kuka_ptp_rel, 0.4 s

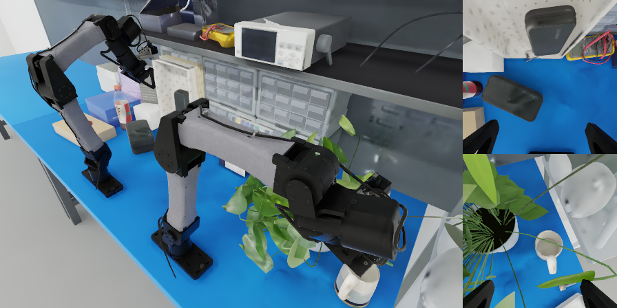R joints -85 99 98 -70 -41 -60, 143 -595 249, 68 -19 -71, -30 -95 -4, 92. L joints 11 77 99 -84 7 12, 281 267 311, 46 -2 -89, -4 -100 1, 92. Camera -250 -639 663, 62 54 -57, 66 -75 0

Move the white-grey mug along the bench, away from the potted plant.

R: PTP_REL {A1 1.70, A2 6.43, A3 -0.03, A4 4.26, A5 0.80, A6 -2.35}
